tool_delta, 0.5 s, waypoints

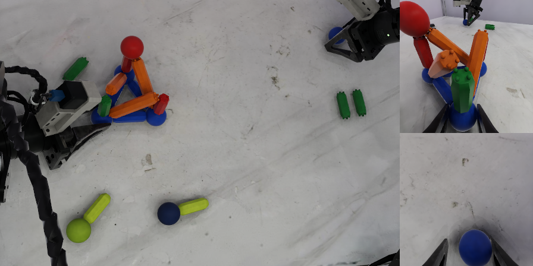R 475 712 518, -35 90 26, 67 4 75, 50. L 42 704 302, 86 24 44, 46 -1 -89, 33. Camera 728, 25 89 37, 96 -27 0

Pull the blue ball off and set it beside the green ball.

R519506476498501499501 L500496499503499501467
